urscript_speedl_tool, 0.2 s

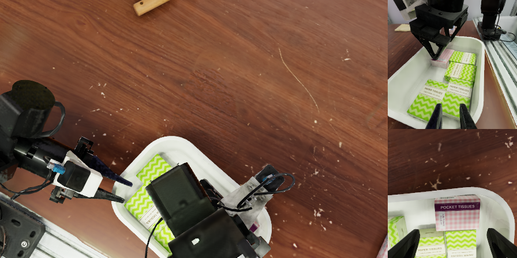R 50 703 1, 21 97 14, 69 -5 -72, 82. L -116 695 48, 87 31 -39, -43 6 -90, 20. Camera 774, 0 98 21, 100 0 0

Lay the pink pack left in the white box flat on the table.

speedl(in_tool([-0.015, 0.006, 0.049, -0.02, 0.01, -0.01]), a=5) # right
rq_move(40) # right
speedl(in_tool([0.006, 0.000, -0.002, 0.01, 0.00, 0.02]), a=5) # left
rq_move(202) # left
